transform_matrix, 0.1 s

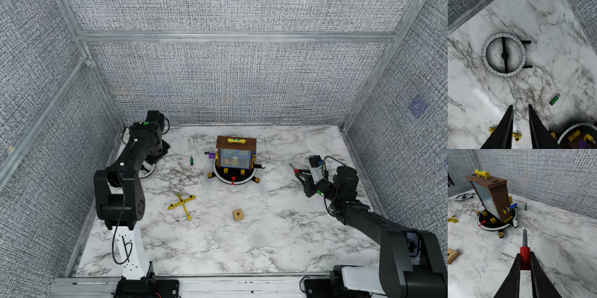R 367 -228 139, 77 53 -37, 56 -83 0, 15. L 451 329 128, 28 20 -94, 79 -60 11, 24. Camera -119 60 885, 63 0 -78, -1 -100 0
right matrix: 0.305 0.565 0.767 0.367 0.206 -0.825 0.526 -0.228 0.930 -0.002 -0.368 0.139; gripper: 0.015
left matrix: 0.543 0.792 0.279 0.451 0.775 -0.600 0.199 0.329 0.325 0.108 -0.940 0.128; gripper: 0.024

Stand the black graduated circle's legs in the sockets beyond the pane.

right matrix: 0.305 0.566 0.766 0.367 0.206 -0.824 0.528 -0.228 0.930 -0.003 -0.368 0.139; gripper: 0.000
left matrix: 0.545 0.809 0.218 0.462 0.798 -0.581 0.160 0.370 0.257 0.087 -0.963 0.105; gripper: 0.023
